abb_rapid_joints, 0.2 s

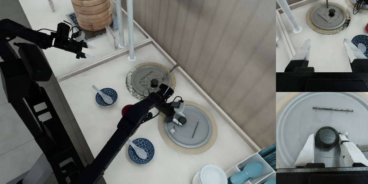R joints 16 151 -127 32 -58 60, 558 -326 15, 44 -74 -51, -86 -51 0, 44. L joints -13 81 -42 -21 -19 11, 359 192 207, 74 -52 -42, -58 -82 0, 63. Camera 113 -559 920, 33 47 -82, 81 -59 -1
T_ROB_R: MoveAbsJ [16.0,150.8,-126.7,32.1,-57.6,59.7], vmax, fine, tool0;
T_ROB_R: g_MoveTo 43.8;
T_ROB_L: MoveAbsJ [-12.9,81.2,-41.9,-20.5,-18.9,10.7], vmax, fine, tool0;
T_ROB_L: g_MoveTo 62.7;

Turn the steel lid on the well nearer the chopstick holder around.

T_ROB_R: MoveAbsJ [16.0,150.8,-126.7,32.0,-57.6,59.6], vmax, fine, tool0;
T_ROB_R: g_MoveTo 33.7;
T_ROB_L: g_MoveTo 62.9;
